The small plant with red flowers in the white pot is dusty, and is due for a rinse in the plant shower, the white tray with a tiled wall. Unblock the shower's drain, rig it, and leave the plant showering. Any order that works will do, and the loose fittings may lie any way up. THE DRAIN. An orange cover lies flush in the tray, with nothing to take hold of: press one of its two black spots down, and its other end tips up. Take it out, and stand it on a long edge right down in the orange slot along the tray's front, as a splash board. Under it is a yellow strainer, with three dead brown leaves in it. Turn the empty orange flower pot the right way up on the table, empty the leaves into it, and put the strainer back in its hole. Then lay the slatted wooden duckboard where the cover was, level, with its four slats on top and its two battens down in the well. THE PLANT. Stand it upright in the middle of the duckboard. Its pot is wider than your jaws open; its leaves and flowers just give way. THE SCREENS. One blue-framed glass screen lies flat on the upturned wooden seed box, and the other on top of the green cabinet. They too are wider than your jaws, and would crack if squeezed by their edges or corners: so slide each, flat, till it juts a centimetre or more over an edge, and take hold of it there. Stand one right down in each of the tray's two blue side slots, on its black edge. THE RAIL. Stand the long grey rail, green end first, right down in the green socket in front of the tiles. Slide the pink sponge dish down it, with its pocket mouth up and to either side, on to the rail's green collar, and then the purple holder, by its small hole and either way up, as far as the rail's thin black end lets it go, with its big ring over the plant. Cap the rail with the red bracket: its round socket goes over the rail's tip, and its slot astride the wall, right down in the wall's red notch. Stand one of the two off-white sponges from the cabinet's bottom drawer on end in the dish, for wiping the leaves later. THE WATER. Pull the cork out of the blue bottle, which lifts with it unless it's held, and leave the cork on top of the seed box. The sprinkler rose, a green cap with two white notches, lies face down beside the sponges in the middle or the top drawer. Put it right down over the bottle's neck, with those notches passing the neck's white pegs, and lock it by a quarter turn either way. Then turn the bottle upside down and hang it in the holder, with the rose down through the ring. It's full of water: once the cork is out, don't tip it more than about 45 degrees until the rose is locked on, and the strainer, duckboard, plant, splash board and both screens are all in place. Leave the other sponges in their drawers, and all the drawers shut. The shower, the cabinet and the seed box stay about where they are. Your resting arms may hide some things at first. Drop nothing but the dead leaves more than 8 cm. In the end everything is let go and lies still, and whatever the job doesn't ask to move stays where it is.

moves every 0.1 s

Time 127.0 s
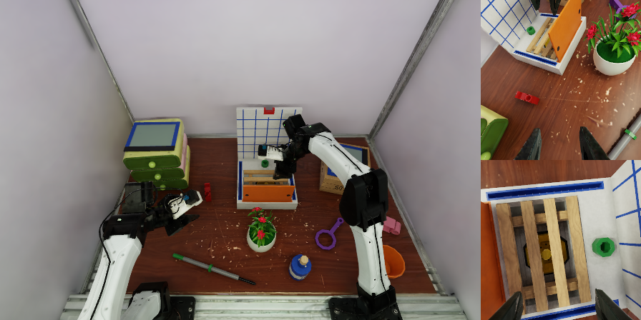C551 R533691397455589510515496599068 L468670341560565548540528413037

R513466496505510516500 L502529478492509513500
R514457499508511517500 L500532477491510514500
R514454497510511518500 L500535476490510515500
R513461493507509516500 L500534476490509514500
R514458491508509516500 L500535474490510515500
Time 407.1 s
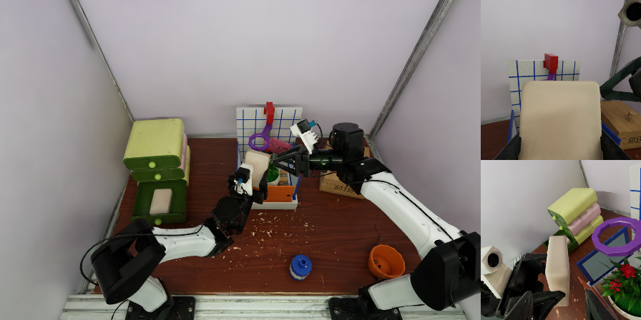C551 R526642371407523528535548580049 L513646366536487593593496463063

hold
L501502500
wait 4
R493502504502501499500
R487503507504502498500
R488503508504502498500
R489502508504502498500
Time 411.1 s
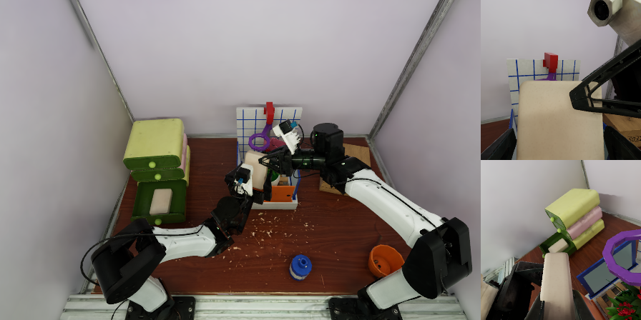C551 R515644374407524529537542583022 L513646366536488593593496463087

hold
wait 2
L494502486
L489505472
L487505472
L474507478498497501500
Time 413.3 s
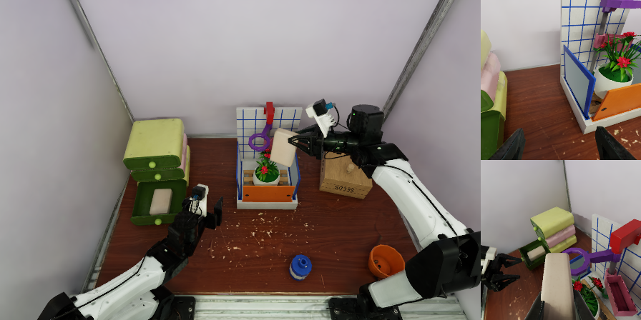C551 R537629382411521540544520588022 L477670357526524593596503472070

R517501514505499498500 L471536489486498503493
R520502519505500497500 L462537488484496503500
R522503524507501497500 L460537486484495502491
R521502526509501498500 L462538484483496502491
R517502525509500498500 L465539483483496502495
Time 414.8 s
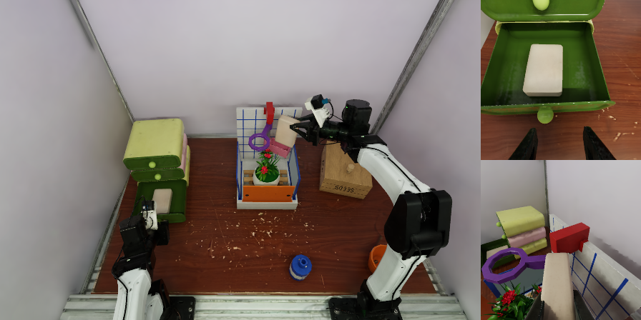C551 R544638409414517548548499588022 L429697349496563578600502503045

R493506506 L483525501494498502500
R492506506500501500500 L482528509495499502500
R493506505 L483525509496498502500
R495506504 L488514513499499503500
R498504503 L492496521505500504500
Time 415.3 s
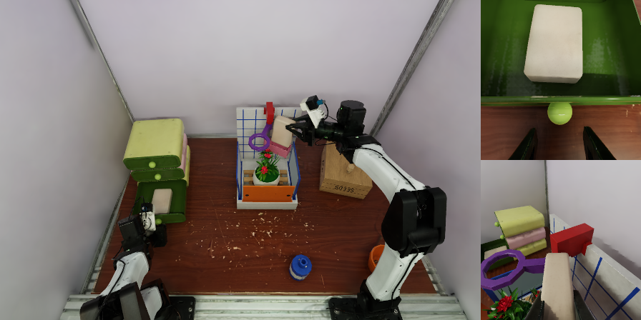C551 R541640410414517548548498588022 L424710350496574568600501506045

R500503503 L493491527506500504500
R500503502 L493491529505499503500
R500503502 L491484537512498504500
R500503501 L489479543518497505500
R499502501 L488475545521497505500
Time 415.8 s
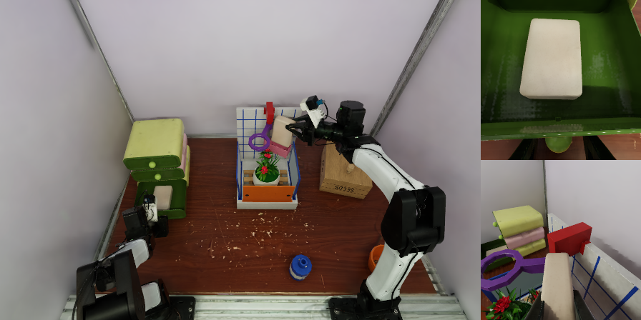C551 R541640411414517549549498587022 L424711360496570571600501504045

L488474549524497505500
L488474552526497505500
L489477554526497505500
L489477554526497505500
L490481549523497504500
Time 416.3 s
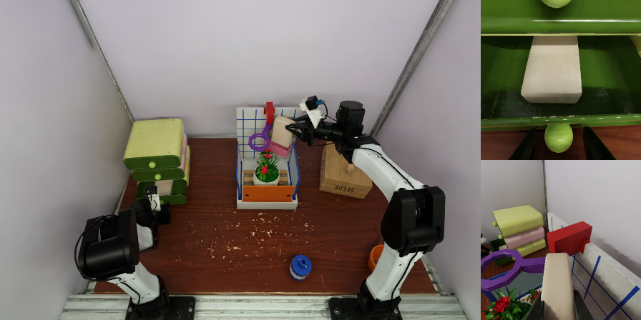C551 R541641411414517549549498587022 L423711376495556583600502504045

L491484542519497503500
L492486532515497502500
L493486526511497502500
L494486522508497502500
L494488519506498502500
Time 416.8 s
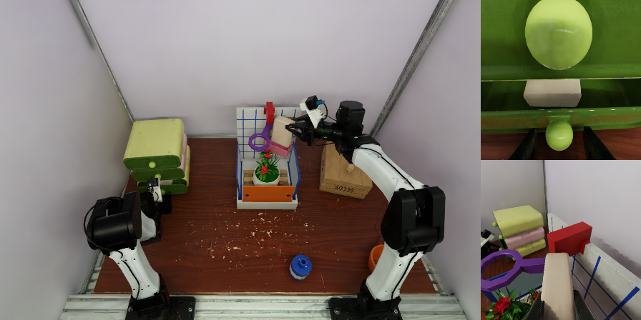C551 R541640411414517549549498587022 L422710386495547588600502505045

L495491513505498501500
L495495509503498501500
L496496507502498501500
L496496509502498501500
L496497508502498501500
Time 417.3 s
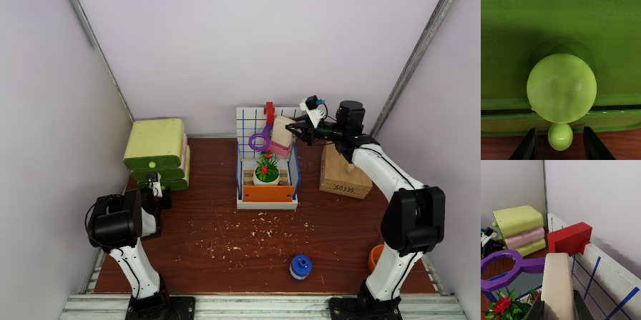C551 R541640411414517549549498587022 L422708391495544590600503505045

L496500506
L497501505
L497500505
L497499505
L497498504
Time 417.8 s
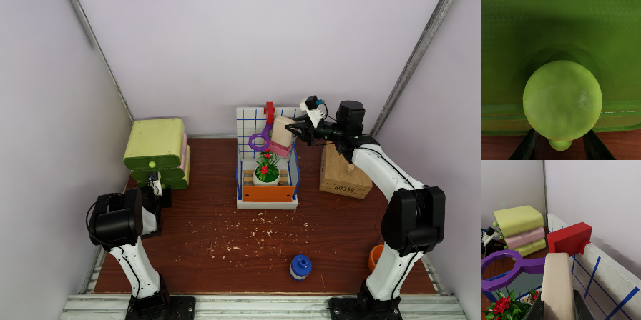C551 R541640411414517549549498587022 L421708392494544589600503505045

L497499503
L497499503
L497498503
L498497502
L499497501
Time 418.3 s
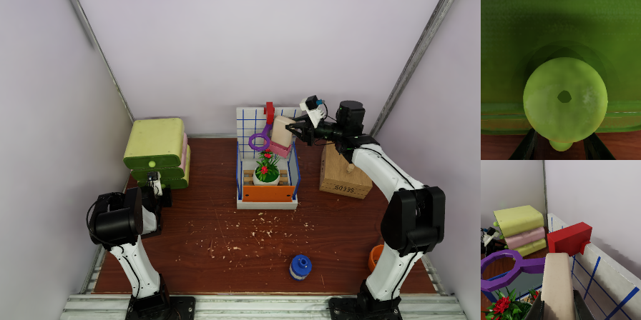C551 R541640411414517549549498587022 L421708393493544589600503506045

L499497501
L499497501
L499497501
L499497501
L499497501
L499497501
L500497501
L499498501
L499498501
L500498501
L500498501
L499498501
L500498501
L500498501
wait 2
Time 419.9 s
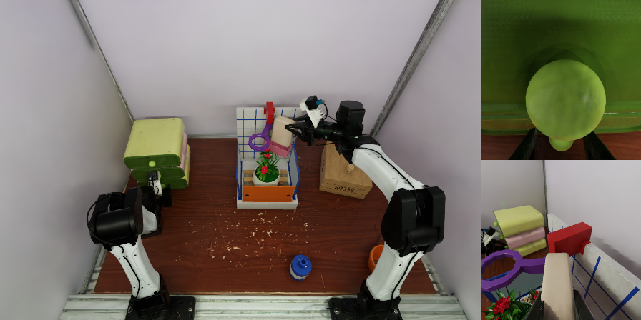C551 R541640411414517549549498587022 L421708393493544590600503506045

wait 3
R500503501
R500506502501499501500
R500506502
R500508502
R500509501
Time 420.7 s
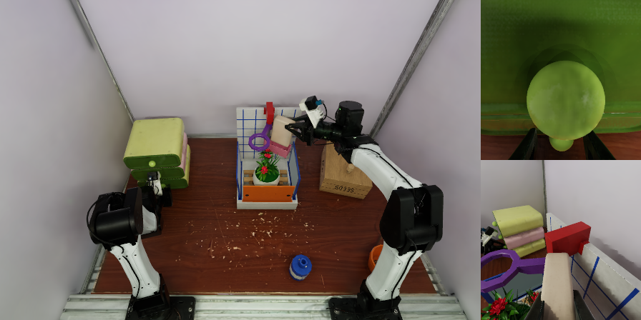C551 R541641412414516549549497587022 L421708393493544590600503506045

R500510500
R500512500
R500514499
R500515498
R500515498
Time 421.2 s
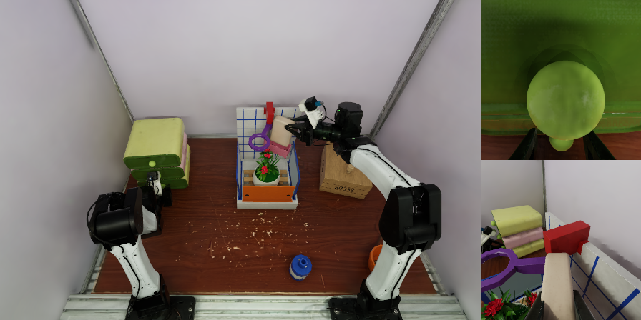C551 R541642412414515549549496587022 L421708393493544590600503506045

R500514497
R500514498
R500515498
R500516498
R501518497
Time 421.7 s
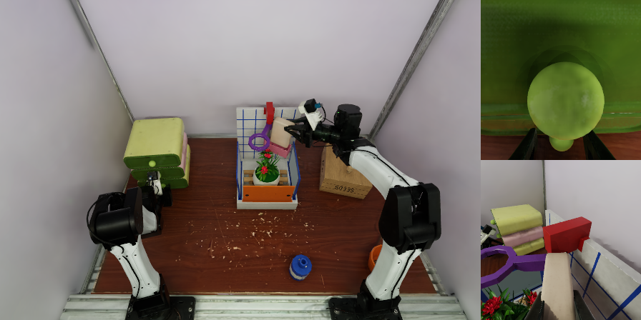C551 R541644412414515549549496587022 L421708393493543590600503506045

R501518498
R502519499498497500500
R503518501499495500500
R504520502498493500500
R504521502497492499500
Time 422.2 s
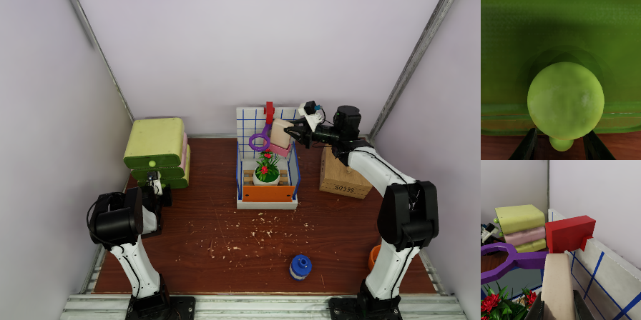C551 R540645413412513545545493589022 L421708393493543590600503506045

R503521501496493499500
R503523501495493499500
R504525501494493499500
R504526501493494499500
R504528501492494498500
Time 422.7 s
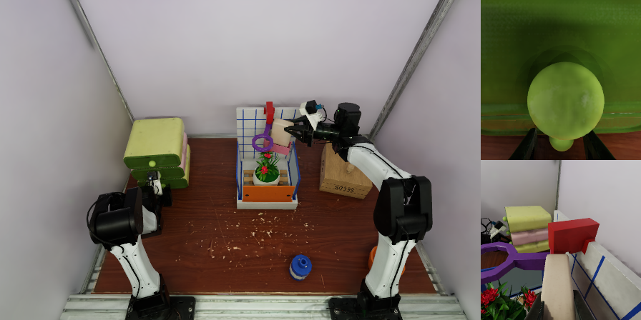C551 R540645414408511537536490593022 L421708393493543590600503506045

R504530502491493498500
R504531502491494498500
R503533500490497498500
R501534497489500498500
R502533498488501498500
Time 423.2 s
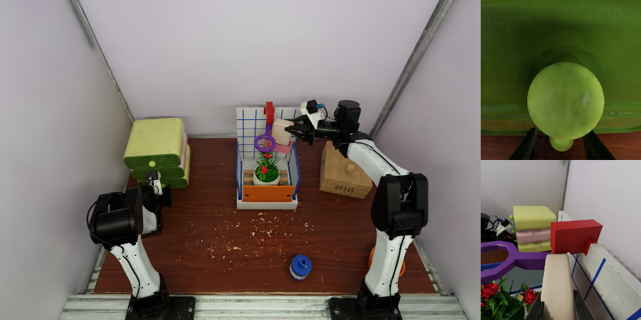C551 R540645415405510531530487595022 L421708393493543590600503506045

R504533499488502498500
R504533499488502498500
R504533499488502498500
R504533499488502498500
R504533499488502498500
R500500500500500500500
R500500500
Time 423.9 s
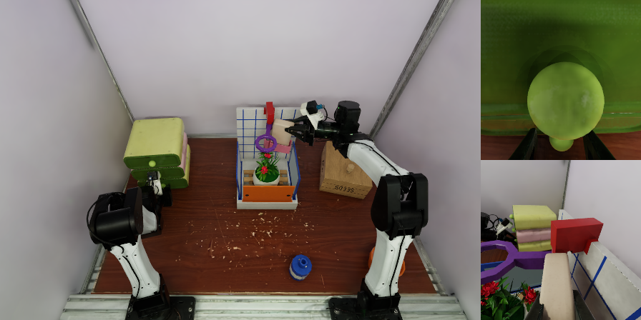C551 R540645414405511531530487595022 L421708393493543590600503506045

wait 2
R501498501
R501495500498501500500
R502493501497500500500
R504491501495500500500
R505492501493497501500
R505494500490495502500
R504495500492494503500
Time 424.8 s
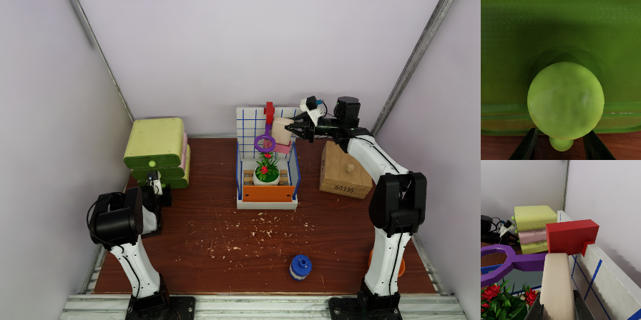C551 R539644416405513529528494596022 L421708393493543590600503506045

R506495500493495503500
R506493500495496502500
R504492499497497502500
R503493498499497502500
R502493496500497502500
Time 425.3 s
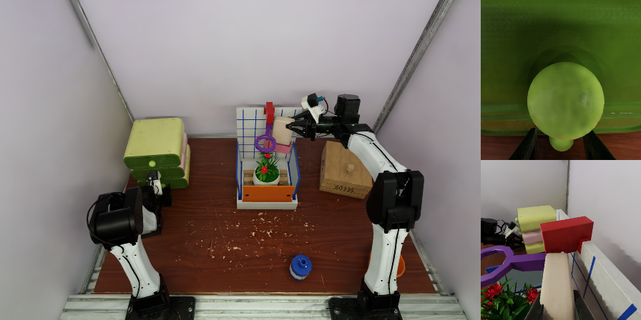C551 R540645417404513526526500597022 L421708393493543590600503506045

R503493497
R503492497
R503493498
R503493498
R501495499
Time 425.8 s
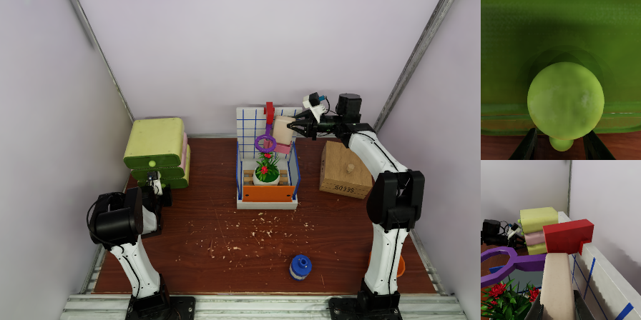C551 R541644416404512524524500597022 L421708393493543590600503506045

R500497499
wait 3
R500501500
R500503500
R500505501
R500506501
R500508501
R500510501
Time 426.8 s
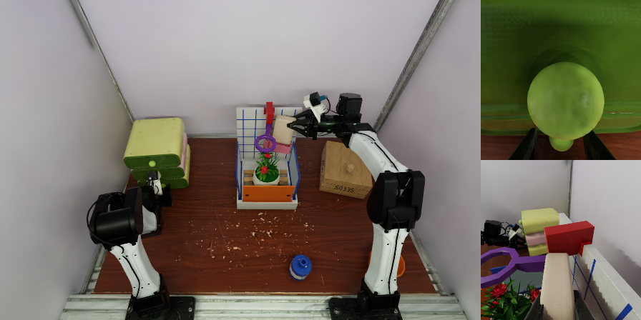C551 R541643416403511524524500597022 L421708393493543590600503506045

R500512501
R501514501
R499515499
R498516498501501499500
R497515498
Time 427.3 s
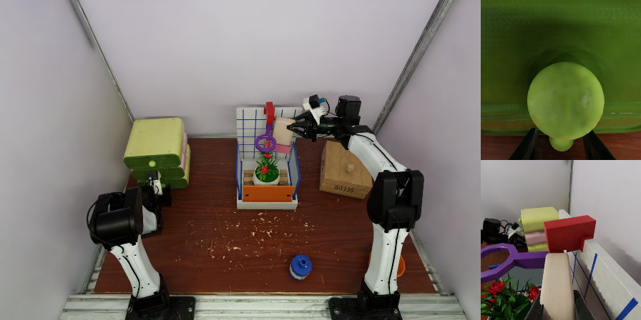C551 R541646416403511523524500597022 L421708393493543590600503506045

R498514497502502499500
R499511498504503498500
R500506498505504498500
R500501498506503498500
R499499498507503499500
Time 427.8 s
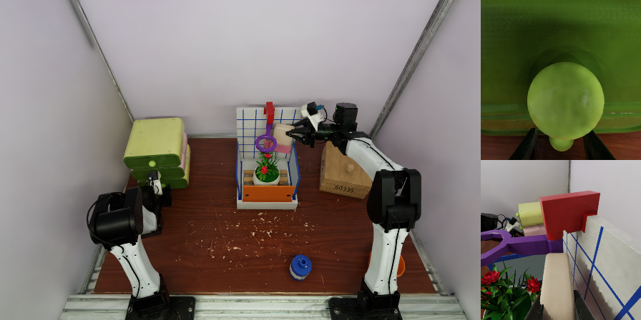C551 R541653416404512525525502597022 L421708393493543590600503506045

R499496497507502499500
R499497497506502499500
R499497498505502499500
R499499497504502499500
R499501497504502499500
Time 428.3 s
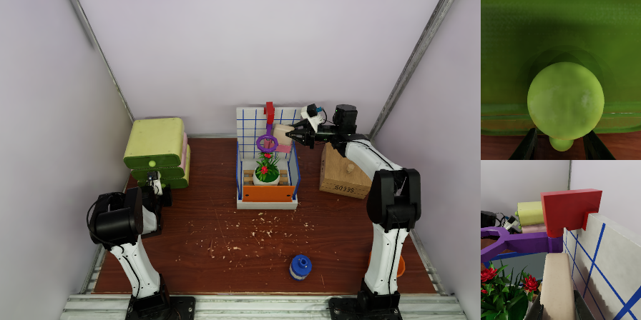C551 R541654416404511525525498597022 L421708393493543590600503506044

R499504497503502499500
R499504497502503498500
R499504497501503498500
R499504497499503498500
R499504497499503498500
